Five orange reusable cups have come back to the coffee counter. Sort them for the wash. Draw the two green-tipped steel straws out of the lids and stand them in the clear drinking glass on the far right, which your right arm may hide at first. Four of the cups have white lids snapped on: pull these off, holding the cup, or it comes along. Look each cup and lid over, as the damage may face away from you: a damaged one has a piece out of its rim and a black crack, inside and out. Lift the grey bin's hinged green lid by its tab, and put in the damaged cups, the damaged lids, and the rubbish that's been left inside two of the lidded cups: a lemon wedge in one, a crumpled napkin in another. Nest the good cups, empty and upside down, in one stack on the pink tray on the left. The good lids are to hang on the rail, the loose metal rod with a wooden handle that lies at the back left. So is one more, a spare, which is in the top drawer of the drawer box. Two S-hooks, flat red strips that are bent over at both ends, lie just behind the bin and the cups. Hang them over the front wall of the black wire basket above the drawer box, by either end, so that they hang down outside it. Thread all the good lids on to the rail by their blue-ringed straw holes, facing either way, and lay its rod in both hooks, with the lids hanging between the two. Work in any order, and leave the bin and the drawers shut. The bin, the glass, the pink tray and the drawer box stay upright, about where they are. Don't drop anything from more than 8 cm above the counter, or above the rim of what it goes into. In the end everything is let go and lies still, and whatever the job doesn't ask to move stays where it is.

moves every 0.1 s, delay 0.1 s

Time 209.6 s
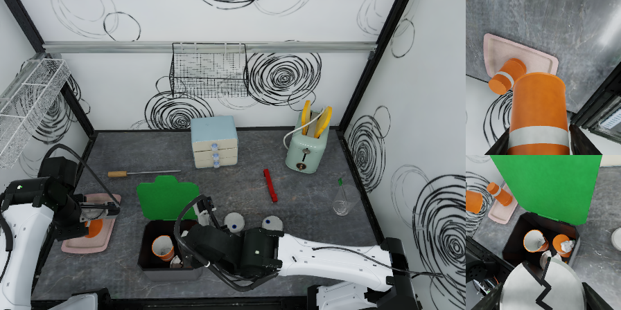C551 R475665317447571548584534543074 L395671332481597517526521406053

R473517511506491486490 L473495529492504507490
R472519512506491484490 L474496529490504507490
R478517511506492486490 L479497523490503505490
R482521511506493485490 L478498524489502505490
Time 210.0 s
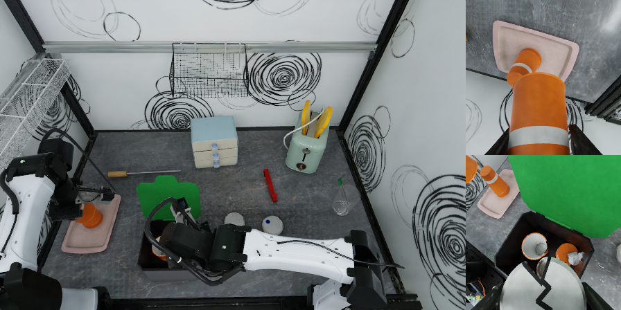C551 R465671320453575547583519552074 L387670344475596512522517404053

R485522511506493484490 L477498523488502506490
R488517510505495488490 L482497516489502505490
R493523507503496490490 L484503510488501503490
R500526503502497492490 L487506503487501502490
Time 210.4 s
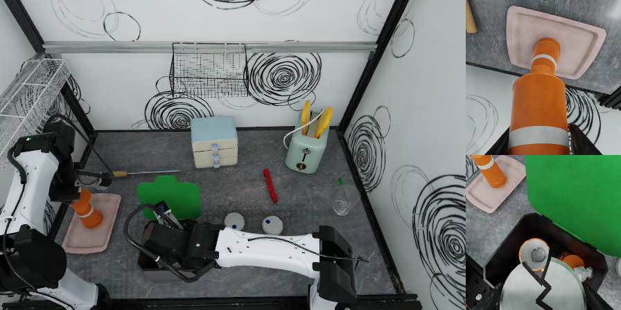C551 R458677323460578548581506558074 L381670355470595507519514403053

R501522502502498495490 L489505500489501501490
R502526501501499496490 L493510497489501500490
R504527500501500497490 L496512493490500499490
R504527499 L497512493491500499490
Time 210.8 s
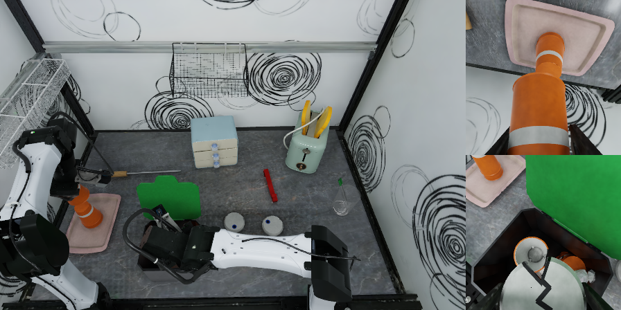C551 R458681323462578549580502560074 L378672359468595502518509402053

R503524499 L497513494491500499490
R502519500 L497511493492500498490
R502516499 L498512493492500498490
R504517498 L498512492492500498490
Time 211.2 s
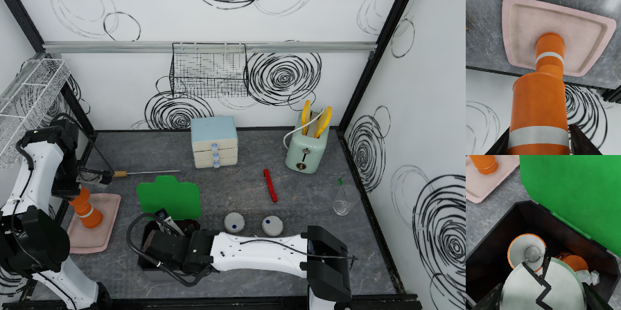C551 R459686323462578549580501560074 L377674359468595500518506402053

R506519497 L500514491492500498490
R507518496 L500515491491500497490
R505514496 L500512491491500497490
R503509496 L500509491492499498490
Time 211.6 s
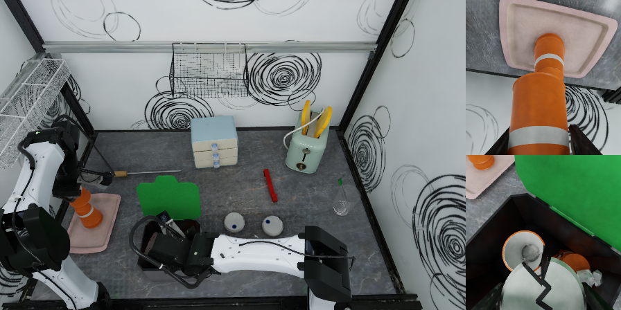C551 R460689323463579549580500559074 L377676360468595499517505402053

R502506496 L500507491493499498490
R502506497 L500505491494499498490
R503507497 L500505491494500498490
R503507497 L500505490494500498490
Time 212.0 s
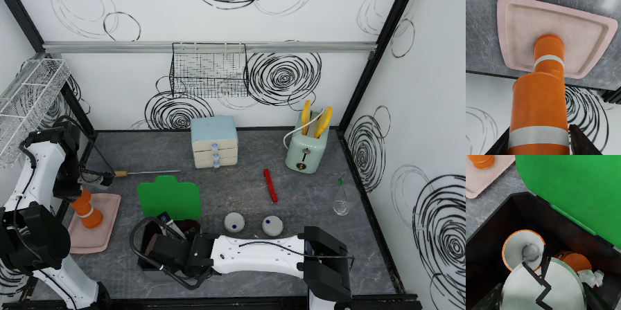C551 R460690323463578550580501560074 L377677360468595498517504402053

R504507497 L501505490494499498490
R504507497 L501505490493499498490
R504507497 L501505489493499498490
R504507497 L501505489493500498490
R504507497 L501505489493500498490
R504507497 L501505489493500498490
